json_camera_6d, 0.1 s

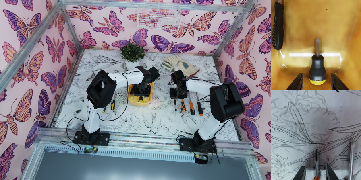R 271 46 972, 1 34 94, 100 5 -3, 29. L 38 36 927, -1 47 88, 100 8 -3, 41. Camera 854, 1 -55 -84
{"right": {"position": [0.271, 0.046, 0.972], "rotation": [0.057, -0.940, 0.337, 0.998, 0.049, -0.031], "gripper": 0.029}, "left": {"position": [0.038, 0.036, 0.927], "rotation": [0.080, -0.880, 0.468, 0.997, 0.077, -0.026], "gripper": 0.041}}

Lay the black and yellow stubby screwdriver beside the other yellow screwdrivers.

{"right": {"position": [0.271, 0.046, 0.972], "rotation": [0.057, -0.940, 0.337, 0.998, 0.049, -0.031], "gripper": 0.030}, "left": {"position": [0.039, 0.045, 0.946], "rotation": [0.079, -0.885, 0.460, 0.997, 0.071, -0.034], "gripper": 0.041}}
